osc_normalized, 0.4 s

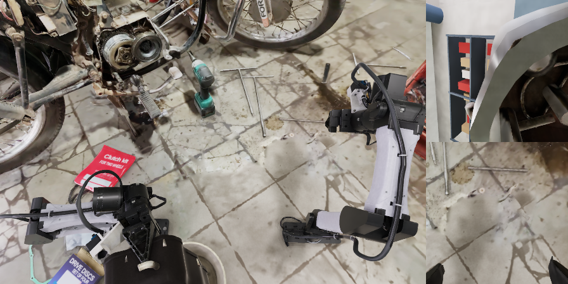R 274 -353 318, 49 0 -87, -1 -100 -1, 92. L -125 174 432, -83 -36 44, -38 -21 -90, 5. Camera -160 38 960, 49 2 -87, 3 -100 0

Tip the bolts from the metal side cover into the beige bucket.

[0.000, 0.000, 0.000, 0.000, 0.000, 0.000, -1.00, 0.065, -0.050, 0.016, 0.051, 0.103, 0.026, 1.00]
